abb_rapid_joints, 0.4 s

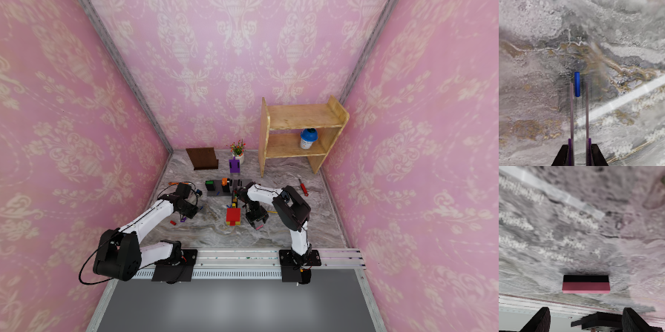R joints 47 111 72 -74 -7 16, 154 -110 44, -37 -21 -90, 49 -87 0, 60. L joints -10 70 38 -45 3 17, 217 258 56, 19 -10 -98, -46 -89 0, 18. Camera -111 -54 898, 62 0 -79, 0 -100 0
T_ROB_R: MoveAbsJ [46.9,111.0,72.1,-74.1,-7.0,16.2], vmax, fine, tool0;
T_ROB_R: g_MoveTo 59.7;
T_ROB_L: MoveAbsJ [-9.6,70.3,37.9,-45.2,3.3,17.1], vmax, fine, tool0;
T_ROB_L: g_MoveTo 18.4;

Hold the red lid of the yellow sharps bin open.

T_ROB_R: MoveAbsJ [48.4,101.1,73.9,-74.4,-10.0,27.6], vmax, fine, tool0;
T_ROB_R: g_MoveTo 52.8;
T_ROB_L: MoveAbsJ [-9.8,71.5,37.1,-43.5,2.7,16.6], vmax, fine, tool0;
T_ROB_L: g_MoveTo 16.9;
